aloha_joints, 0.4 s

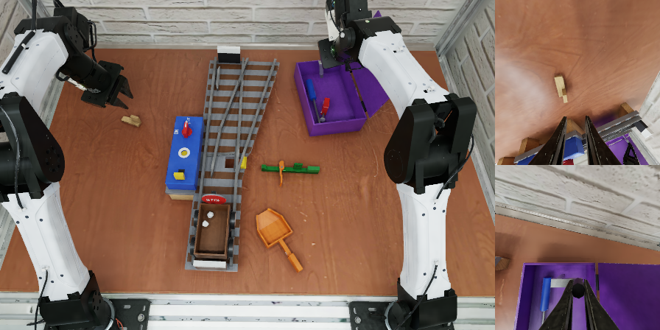R joints 11 140 131 -43 11 -6, 616 -218 105, 62 -7 -78, 16 -96 21, 15. L joints 6 131 118 -69 17 -62, 480 308 82, 16 -28 -95, 90 -34 26, 25. Camera -6 6 716, 44 0 -90, 1 -100 0
[0.112, 2.281, 2.068, -1.204, 0.296, -1.089, 0.27, 0.196, 2.444, 2.289, -0.753, 0.184, -0.108, 0.16]

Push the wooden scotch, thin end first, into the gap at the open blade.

[0.108, 2.280, 2.063, -1.242, 0.308, -1.085, 0.28, 0.196, 2.444, 2.289, -0.750, 0.184, -0.107, 0.00]
